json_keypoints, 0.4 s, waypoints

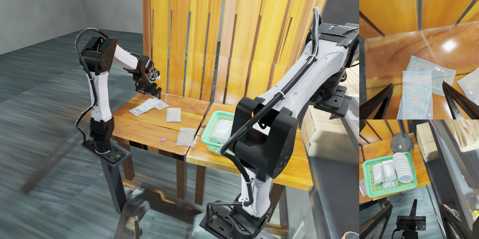R 270 -352 312, 50 0 -87, -1 -100 0, 92. L 405 398 56, 49 6 -87, 10 -100 -2, 92. Camera -360 -354 641, 66 48 -58, 59 -81 0
{"right": {"points": [210.4, -351.6, 415.6, 270.7, -295.9, 311.7, 269.8, -407.7, 311.4]}, "left": {"points": [346.0, 390.4, 160.1, 410.0, 342.1, 54.8, 399.3, 453.4, 56.6]}}

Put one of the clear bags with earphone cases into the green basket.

{"left": {"points": [346.9, 393.9, 156.8, 411.6, 346.6, 51.5, 399.5, 457.7, 53.5]}}
